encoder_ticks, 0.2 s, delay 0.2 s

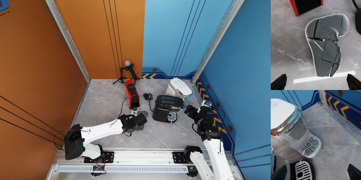R joints -5 38 39 -33 8 25, 258 -354 208, 82 -22 -53, -42 -87 -27, 95. L joints -63 81 60 -49 -25 -50, 202 67 120, 50 -8 -86, -15 -99 0, 95. Camera -123 45 896, 63 1 -78, 1 -100 -1
1990,2482,2495,1675,2143,2330,95,1329,2967,2727,1491,1768,1476,95

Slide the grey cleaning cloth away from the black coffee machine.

1990,2482,2495,1675,2143,2330,95,1312,3008,2762,1478,1772,1449,95
